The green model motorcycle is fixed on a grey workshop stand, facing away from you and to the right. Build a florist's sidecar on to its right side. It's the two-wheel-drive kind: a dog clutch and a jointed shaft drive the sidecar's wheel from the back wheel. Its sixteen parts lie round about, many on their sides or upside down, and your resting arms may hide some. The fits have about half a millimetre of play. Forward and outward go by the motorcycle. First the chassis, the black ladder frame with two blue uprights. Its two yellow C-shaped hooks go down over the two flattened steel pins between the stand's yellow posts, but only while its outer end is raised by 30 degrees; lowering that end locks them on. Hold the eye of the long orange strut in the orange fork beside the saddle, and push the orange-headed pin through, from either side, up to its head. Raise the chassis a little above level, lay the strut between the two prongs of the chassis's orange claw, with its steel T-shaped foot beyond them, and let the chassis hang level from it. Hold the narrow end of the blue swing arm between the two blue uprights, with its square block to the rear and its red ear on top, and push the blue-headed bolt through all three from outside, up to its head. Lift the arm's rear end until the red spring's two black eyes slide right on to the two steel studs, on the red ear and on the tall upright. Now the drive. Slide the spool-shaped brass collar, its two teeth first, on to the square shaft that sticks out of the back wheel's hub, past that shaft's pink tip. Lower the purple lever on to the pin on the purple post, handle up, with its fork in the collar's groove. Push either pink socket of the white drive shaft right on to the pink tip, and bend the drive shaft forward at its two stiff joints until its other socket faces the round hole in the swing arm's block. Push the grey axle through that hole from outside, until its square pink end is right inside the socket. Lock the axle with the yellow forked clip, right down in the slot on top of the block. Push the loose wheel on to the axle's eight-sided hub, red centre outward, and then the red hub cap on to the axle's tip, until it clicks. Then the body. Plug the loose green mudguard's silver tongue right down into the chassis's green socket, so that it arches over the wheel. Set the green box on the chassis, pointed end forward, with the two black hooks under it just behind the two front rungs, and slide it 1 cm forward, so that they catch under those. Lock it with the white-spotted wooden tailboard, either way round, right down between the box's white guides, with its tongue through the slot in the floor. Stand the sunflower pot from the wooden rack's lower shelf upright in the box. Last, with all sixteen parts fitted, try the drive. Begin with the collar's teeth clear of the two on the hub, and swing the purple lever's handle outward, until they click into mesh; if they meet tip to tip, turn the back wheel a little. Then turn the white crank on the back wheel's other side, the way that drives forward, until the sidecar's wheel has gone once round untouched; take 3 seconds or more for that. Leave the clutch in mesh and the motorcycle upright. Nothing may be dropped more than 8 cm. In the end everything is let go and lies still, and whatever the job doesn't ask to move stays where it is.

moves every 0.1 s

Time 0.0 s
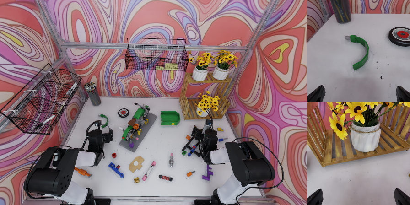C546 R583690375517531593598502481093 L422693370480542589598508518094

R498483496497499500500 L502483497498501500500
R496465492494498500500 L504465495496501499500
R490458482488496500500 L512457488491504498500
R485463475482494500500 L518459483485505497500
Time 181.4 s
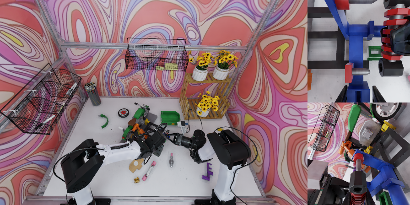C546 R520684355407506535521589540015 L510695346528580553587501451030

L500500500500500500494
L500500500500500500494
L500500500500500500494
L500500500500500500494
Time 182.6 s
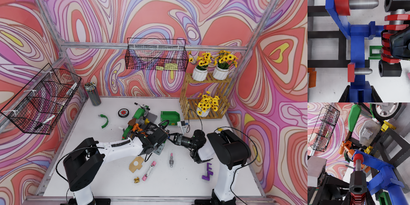C546 R520684355407506535521589540015 L509694346523585547587504451024

L502497500494500501500
L501499499496500500500
hold
hold
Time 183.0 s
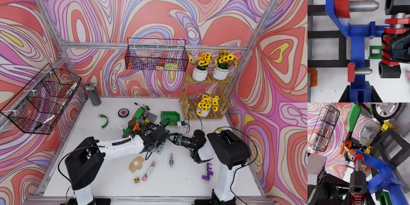C546 R520684355407506535521589540015 L509693346522587545587504450024

hold
hold
hold
hold
hold
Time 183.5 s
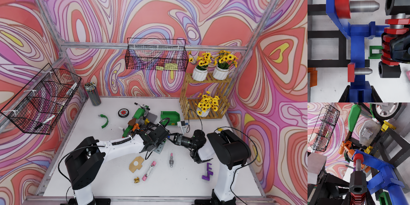C546 R520684355407506535521589540015 L509693346522587544587503450024

hold
hold
R498500500501500499490
R497500500
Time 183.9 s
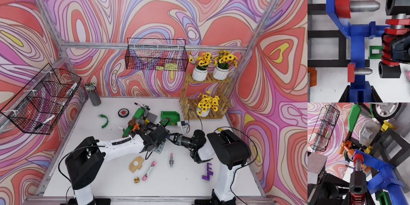C546 R520684355407506535521589540015 L509693346522587544587503451024

R497500500
R497499500
R497498500
R497498499
R497498499
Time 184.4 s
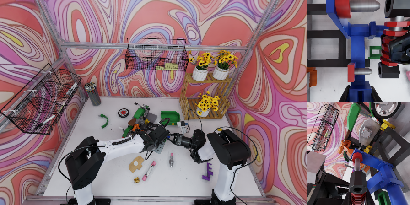C546 R520684354406507535521589540015 L509693346522587544587503451024

R497498500
R499498500
R500498501
hold
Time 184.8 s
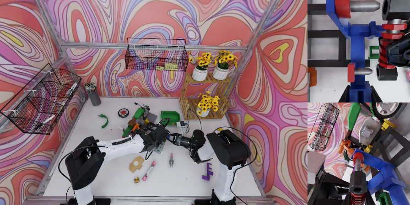C546 R519684354406507535521589541015 L509693346522587544587503451024

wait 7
R499498500
R499498501
R499499501
R498499501
R498499501
R497499501
R497500501
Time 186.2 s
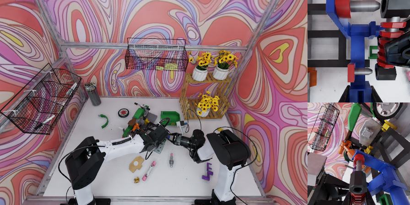C546 R519684355406507535522589541015 L509693346522587544587503451024

R498500501
R498500502
R498500502
R497500503
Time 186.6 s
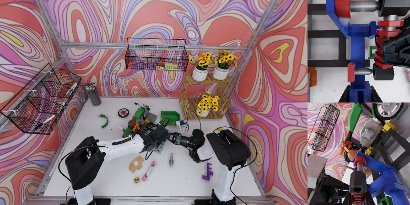C546 R518684355406507535522588541015 L509693346522587544587503451024

R496501502
R495501503
R494501503
R495500502
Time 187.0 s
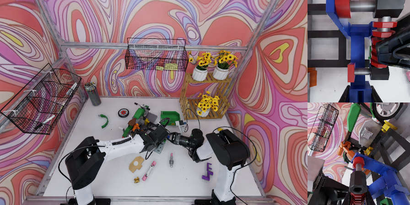C546 R517684356407507535522589540015 L509693346522587544587503451024

R496500502
R497500501
R498499501
R498499501
R498499501
R498500501
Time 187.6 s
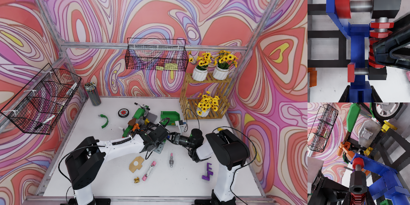C546 R517684356407508535522589540015 L509693346522587544587503451024

R498499501
hold
hold
hold
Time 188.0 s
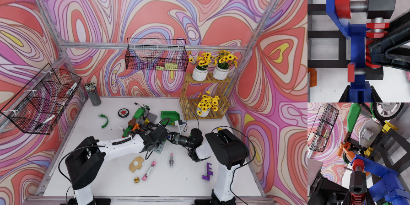C546 R516684356407507535522589541015 L509693346522587544587503451024

L500500500500500500524
L500500500500500500524
L499499500500499500515
hold
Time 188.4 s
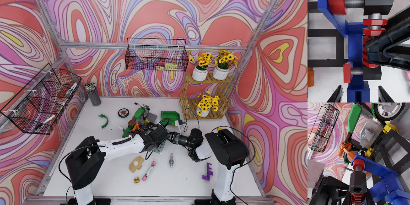C546 R516684356407506535522588541015 L510693345523587543587501450046

L499499501
L499499501
hold
L499499501
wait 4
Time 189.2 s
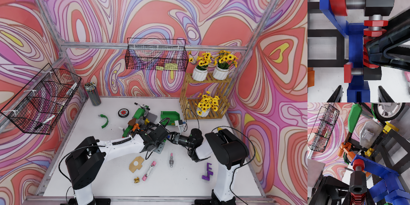C546 R516684356407506535522588541015 L510693345523587543587501451046

hold
hold
L495496496499500501500
L492492491499500502500
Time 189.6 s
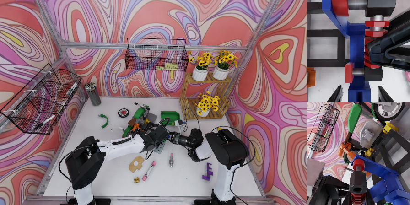C546 R516684356407506535522588541015 L509693345523587543587502451046

L492484489
L492477488
L495472489501500498500
L497472490502501497500
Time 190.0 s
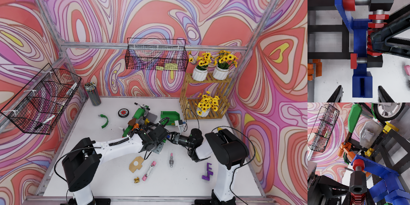C546 R516684356407506535522588541015 L507689343521588543588502452046

L497477491
L497484493
R498502501 L498489494
R496502503499501499490 L498491495
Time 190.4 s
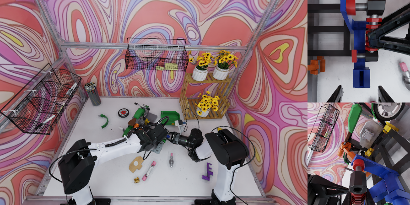C546 R516684356407506535522588541015 L507687342522588543587502452046

R495502504 L499491495
R492500504 L499491496
R490499504 L499491496
R491499504500499500490 L500491497
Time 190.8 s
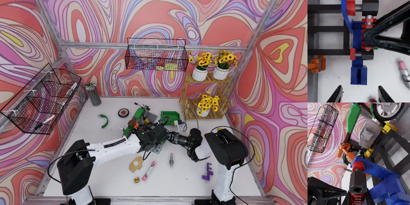C546 R515684357407507536522589541015 L507685342522587543587502451046

R493499504 L500495498
R495499503
R495499502
R495499502
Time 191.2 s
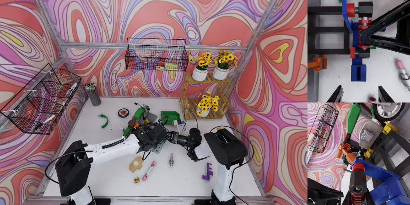C546 R515684357407507535522589541015 L507684341523587544587502451046

R495499502
R496500501
R497500500
hold
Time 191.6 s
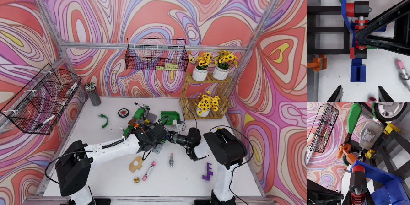C546 R514684357407507535522589541015 L507684341523587544587502451046

hold
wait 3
R500500499499500500515
R500500499499500500515
R500500500500500500513
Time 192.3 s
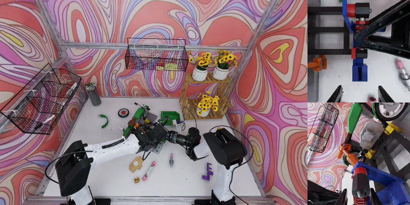C546 R513684357406507534521589541029 L507684341523587544587502451046

hold
R502501501
R502502500
R502501500
R502501500
R502501500
R502501500
R502502500
R502501500
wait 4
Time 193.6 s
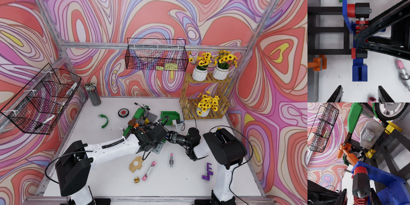C546 R513684357406507534521589541029 L507684341523587544587502451046

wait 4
R504499495500498500500 L486497500500498500500
R509499492501497500500 L472492501499496500500
R518498490 L458489499499494500500
R522494489502498500500 L451483498499493500500
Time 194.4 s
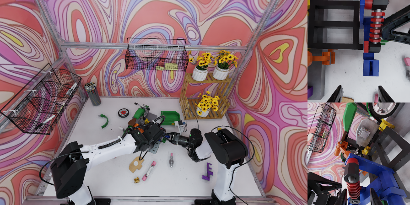C546 R518686356407509535523590538029 L500684342520587544589502455046

R524490488503498501500 L449481495498493499500
R514490489503498501507 L451484491497494500500
R506494489501499500507 L450489488496494501500
R500497490500499499500 L450491486495494501500
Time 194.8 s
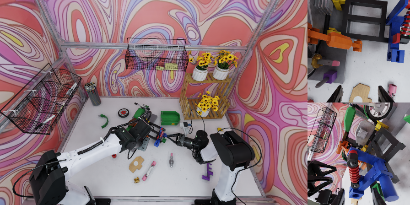C546 R524685354408509537523590537035 L486678341517587546593501463046

R497497490499499499500 L450492485495494501500
R495498491497500498500 L450492484495495502500
R494501490495500498500 L451493483496496502500
R492500488495499498500 L451493482495496502500
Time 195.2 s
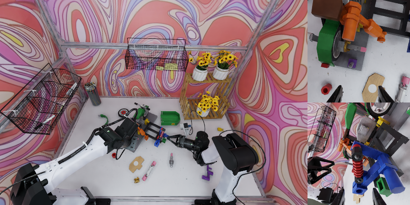C546 R523684351408510537524591535035 L471674340513588546596500472046

R492500488495500498500 L451494481495496502500
R491499488495500498500 L452494481495496502500
R489500484492501496500 L453496480495496502500
R488502482489502494500 L454496479494497501500
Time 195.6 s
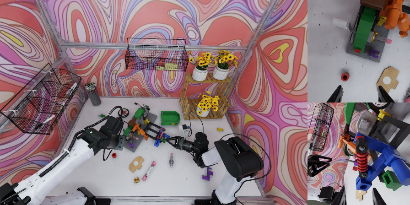C546 R521683347408514537526591531035 L456670337509589545598500481046

R487505479486502492500 L455496479494497501500
R487509479485503490500 L456497478494497501500
R488514478483504487500 L457497477494498501500
R489518476482505486500 L458497476494499501500
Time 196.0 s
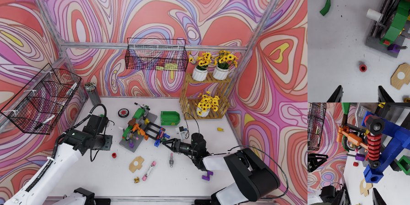C546 R516682340410524536533592522035 L440667334504590544600500491046

R489519476483505484500 L460497475494499501500
R490519477483506483500 L462496475495499500500
R490517478484506482500 L463494477495500500500
R489512480487506481500 L465494474496501500500
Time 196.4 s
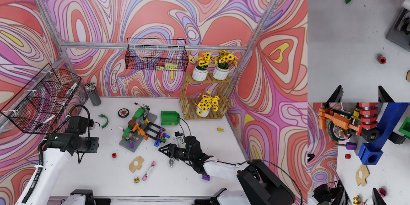C546 R511686332416542534547588509035 L425666329498592539600502501046

R488510480490506480500 L468494472498502499500
R491510482491506481500 L477494474499504499500
R492511480493507478500 L491495481500506499500
R491510478495507476500 L504498490500508498500
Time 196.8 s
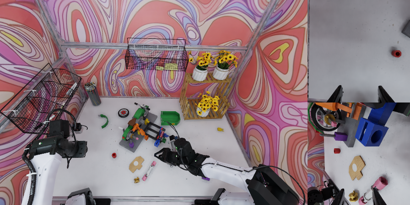C546 R506689325426559531563577502035 L415665323496593538600503505046

R488508474498506473500 L507498495500507498500
R489508475501506472500 L507497496501506498500
R492511477504507471500 L506497496501504498500
R495515478506507470500 L506497497501504498500
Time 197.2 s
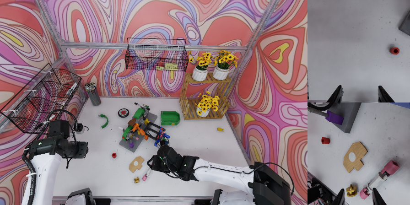C546 R498690315442575532580560505035 L416666322498593537600502501046

R497514479510506471500 L504497497501502498500
R497510481513505472500 L502498498
R497508482516503474500 L501498499
R496506484518502476500
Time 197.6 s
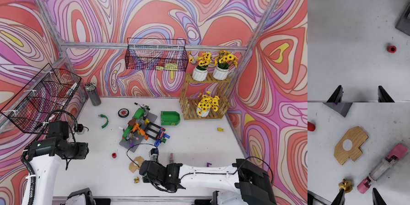C546 R492694306461583540592537512035 L417665322500593538600500499046

R497505485520501478500
R496504485521500479500
R495502486523498481500
R495500488523498483500
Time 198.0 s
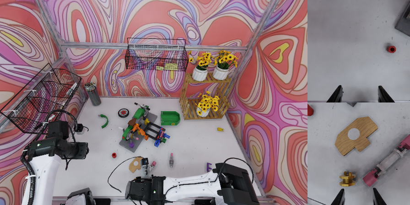C546 R487697299474581552596517523035 L417665322500592538600500499046

R500498495519499488500
R501497498515500491500
R500497500512501494500
R496498497510501495500
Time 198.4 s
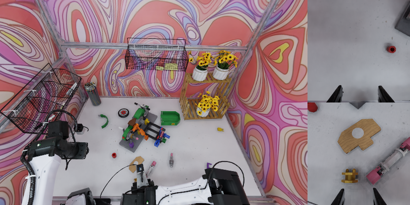C546 R486698296478576561596507527035 L417665322500592538600500499046

R496499495508500496500
R497499495508500496500
R498499496507501496500
R497499496507501496500
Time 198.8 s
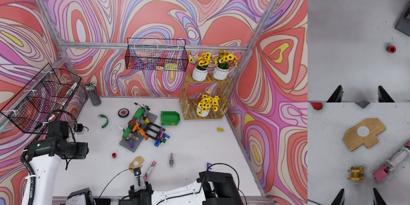C546 R483699295478574564596504528035 L417665322500592538600500499046

R497499495507500496500
R500498497506500496500
R502497499505501497500
R503496501504501497500
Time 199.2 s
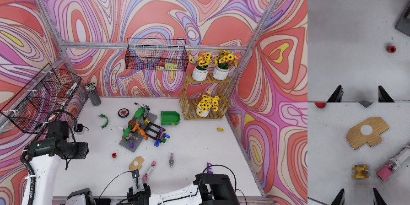C546 R482699293479573565596503529035 L417665322500592538600500499046

R503496501504501497500
R503496501504501497500
R503496501504501497500
R502497500504501498500
R502499500503501498500
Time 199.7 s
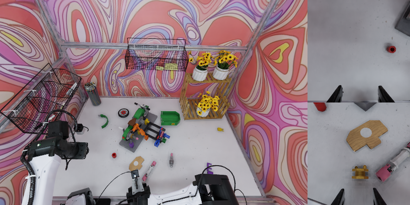C546 R482698294480571567596501528035 L417665322500592538600500499046

R502500500
hold
hold
hold
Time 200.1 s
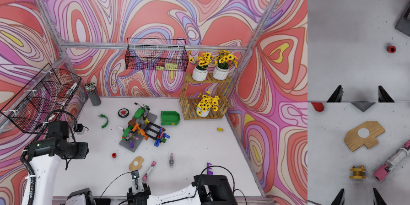C546 R483698294481571568596499527035 L417665322500592538600500499046

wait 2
R496503501499500502500
R494506502500501503500
R493510506
R494513510
R495510510
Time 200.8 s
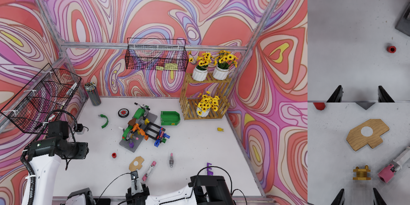C546 R481701294480570568596501527035 L417665322500592538600500499046

R497509511
R499510512
R500512512
R502512510
